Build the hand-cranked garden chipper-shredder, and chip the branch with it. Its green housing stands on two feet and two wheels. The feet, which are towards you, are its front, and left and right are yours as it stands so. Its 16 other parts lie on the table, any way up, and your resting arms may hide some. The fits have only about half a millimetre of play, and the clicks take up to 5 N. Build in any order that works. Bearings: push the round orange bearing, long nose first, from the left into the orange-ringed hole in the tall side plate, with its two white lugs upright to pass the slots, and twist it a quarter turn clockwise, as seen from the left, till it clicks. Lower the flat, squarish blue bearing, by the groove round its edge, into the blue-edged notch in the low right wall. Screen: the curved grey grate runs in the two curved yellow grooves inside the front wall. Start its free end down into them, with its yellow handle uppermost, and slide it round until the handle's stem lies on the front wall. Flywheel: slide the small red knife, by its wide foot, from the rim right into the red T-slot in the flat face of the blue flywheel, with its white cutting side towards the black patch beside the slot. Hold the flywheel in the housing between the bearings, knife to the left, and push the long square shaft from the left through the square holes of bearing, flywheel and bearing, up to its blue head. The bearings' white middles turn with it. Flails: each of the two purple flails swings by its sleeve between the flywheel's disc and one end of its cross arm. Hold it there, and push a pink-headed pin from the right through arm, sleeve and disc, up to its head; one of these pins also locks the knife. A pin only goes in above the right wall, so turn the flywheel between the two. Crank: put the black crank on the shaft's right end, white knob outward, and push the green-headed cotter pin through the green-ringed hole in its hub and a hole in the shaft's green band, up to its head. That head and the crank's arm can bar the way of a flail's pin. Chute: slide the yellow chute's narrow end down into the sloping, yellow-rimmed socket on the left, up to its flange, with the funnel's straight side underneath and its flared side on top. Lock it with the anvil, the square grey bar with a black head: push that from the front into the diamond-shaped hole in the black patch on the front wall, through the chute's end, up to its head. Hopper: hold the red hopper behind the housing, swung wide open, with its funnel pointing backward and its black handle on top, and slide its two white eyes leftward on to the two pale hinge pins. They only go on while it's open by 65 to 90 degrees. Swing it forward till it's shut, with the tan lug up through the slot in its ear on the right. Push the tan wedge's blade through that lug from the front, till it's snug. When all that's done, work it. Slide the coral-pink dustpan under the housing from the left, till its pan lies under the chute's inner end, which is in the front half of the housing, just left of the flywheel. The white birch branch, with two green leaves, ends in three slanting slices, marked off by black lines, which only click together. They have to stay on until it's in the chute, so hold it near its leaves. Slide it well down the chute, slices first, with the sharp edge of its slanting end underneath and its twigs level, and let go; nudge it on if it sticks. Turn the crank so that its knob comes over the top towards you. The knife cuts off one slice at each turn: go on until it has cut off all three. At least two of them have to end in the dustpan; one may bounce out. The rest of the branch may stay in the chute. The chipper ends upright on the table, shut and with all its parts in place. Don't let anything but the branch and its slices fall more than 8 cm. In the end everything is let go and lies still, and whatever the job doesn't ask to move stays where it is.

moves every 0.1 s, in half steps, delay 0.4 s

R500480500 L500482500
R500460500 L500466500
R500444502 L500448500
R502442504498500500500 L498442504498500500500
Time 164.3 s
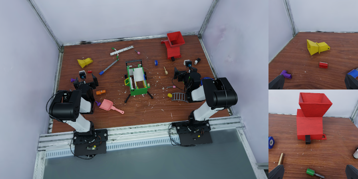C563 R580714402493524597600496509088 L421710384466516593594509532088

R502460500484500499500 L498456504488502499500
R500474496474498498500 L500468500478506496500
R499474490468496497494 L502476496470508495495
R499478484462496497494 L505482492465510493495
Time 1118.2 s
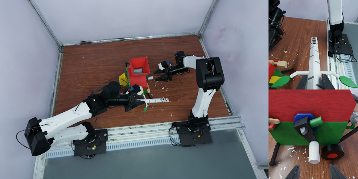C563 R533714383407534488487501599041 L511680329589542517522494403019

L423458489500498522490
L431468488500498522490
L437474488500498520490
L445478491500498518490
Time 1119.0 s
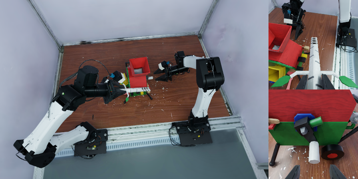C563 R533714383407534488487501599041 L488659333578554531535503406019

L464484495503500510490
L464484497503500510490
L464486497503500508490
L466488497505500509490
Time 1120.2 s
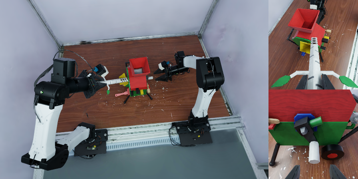C563 R533714383407534488487501599041 L468651338560565548546521414019

L491526505504518504490
L501530508500520500490
L505528511496518498490
L513522511494520495490
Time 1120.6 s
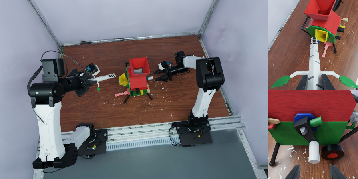C563 R533714383407534488487501599041 L455652342547567558550533420019

L517516512493518493490
L519514508491518491490
L520510504491516491490
L520506502491516491490
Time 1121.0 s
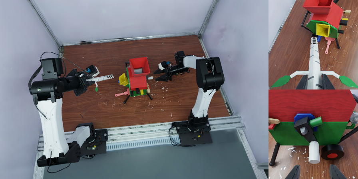C563 R533714383407534488487501599041 L454656344547569554544535417019

L522504502491516491490
L522500502491514491490
L523494494495512489490
L519492490497510490490
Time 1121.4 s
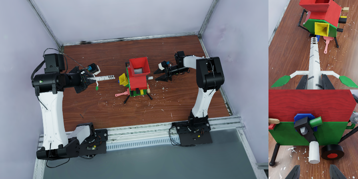C563 R533714383407534488487501599041 L454659348550572548540530413019

L517492486499508490490
L517492488499508490490
L517492488499508490490
L517492488497506490490
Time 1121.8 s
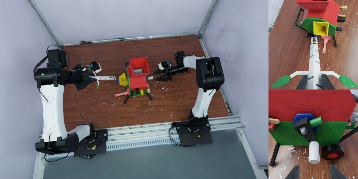C563 R533714383407534488487501599041 L455660350551574544538527411019

L515492489499506492490
L511494493499504494490
L507496495
L502498498
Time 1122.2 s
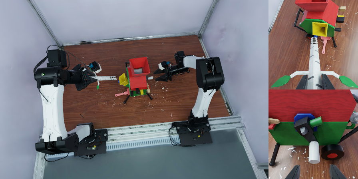C563 R533714383407534488487501599041 L455660349553573543537526411019

hold
hold
hold
hold
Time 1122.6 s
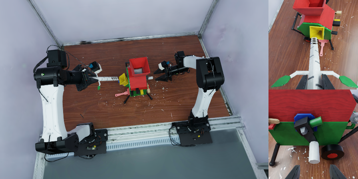C563 R533714383407534488487501599041 L457659348556572542536525410019

L503510508496504500490
L507516515494508499490
L512522519490510499490
L514522521490512497490
L514520519490512497490
L510518519492510499490
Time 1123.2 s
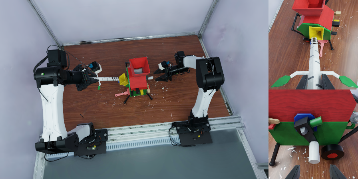C563 R533714383407534488487501599041 L457660349556572540534523409019

L507512513496506500490
L505510511498506500490
L505510511498506500490
L505510511
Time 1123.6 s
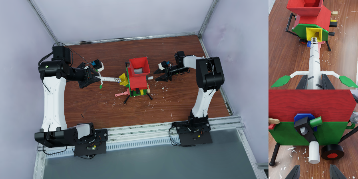C563 R533714383407534488487501599041 L459663352560573532530517406019

L507510511496504500490
L507510511496504502490
L505508511
L501506508
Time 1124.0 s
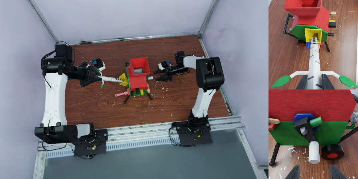C563 R533714383407534488487501599041 L460665353562574528526514405019

L498504504
hold
hold
hold
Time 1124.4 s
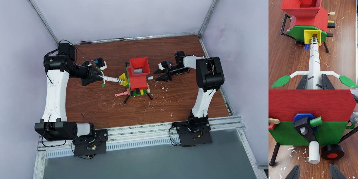C563 R533714383407534488487501599041 L462666354562574525525512404019

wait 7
L500504504498502500490
L501506506
L503510508496504500490
L503510510496504500490
L505512511494506499490
L503512508494506499490
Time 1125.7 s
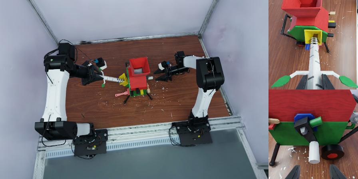C563 R533714383407534488487501599041 L461666355562574525524513404019

L505510509494504501490
L505510507494504501490
L505510507492504501490
L503510506492502501490
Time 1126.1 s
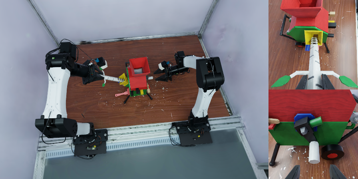C563 R533714383407534488487501599041 L462668357563574523522511403019

L503510506492502501490
L505510507492502501490
L505512507492502501490
L505512507492504501490
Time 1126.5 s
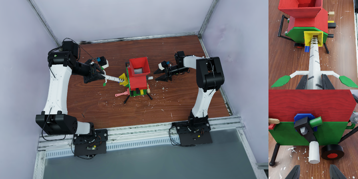C563 R533714383407534488487501599041 L463669358564574520519509402019

L505512507492504501490
L505512509492504503490
L507512507492502503490
L508512505492502503490
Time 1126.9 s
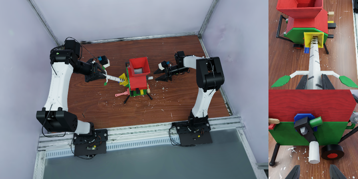C563 R533714383407534488487501599041 L465670359564575517518507402019

L508512505494502503490
L508512505494500501490
L504510504494500501490
L500508502494498501490
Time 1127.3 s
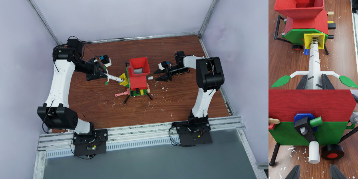C563 R533714383407534488487501599041 L466671360564575514515506401019

L500508500494498501490
L498506500494498501490
L498506500494498501490
L498506500494498501490
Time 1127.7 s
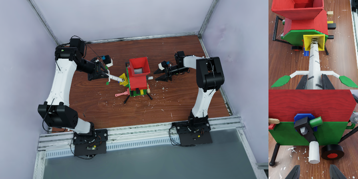C563 R533714383407534488487501599041 L467672361564576513513505401019

L498506500494498501490
L498504498
L498504498
L498504498
L498504498
L498504498
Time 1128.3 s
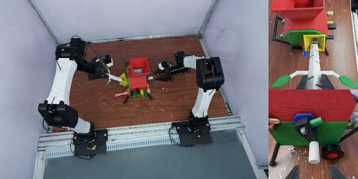C563 R533714383407534488487501599041 L467672361564576512514504401019

L498502498
hold
hold
L502508500
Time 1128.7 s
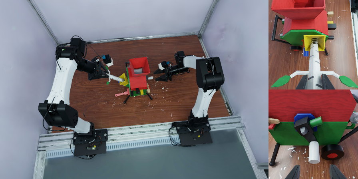C563 R533714383407534488487501599041 L467672361564576512514503401019

L508514501498500500490
L514522501
L518528502496500500490
L520532504
L520528504
L516524501
L512520501
L510518499
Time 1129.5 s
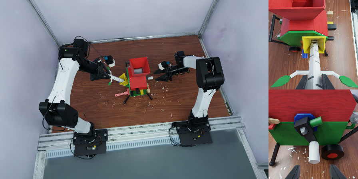C563 R533714383407534488487501599041 L470675362564576510513502401019

L510516499
L506514499
L506512499
L508514499
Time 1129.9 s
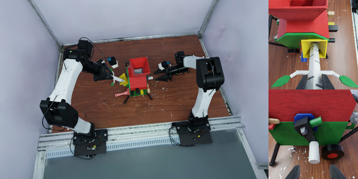C563 R533714383407534488487501599041 L473678362564576509513501401019

L506512497
L502508496
L498504496
L498504496
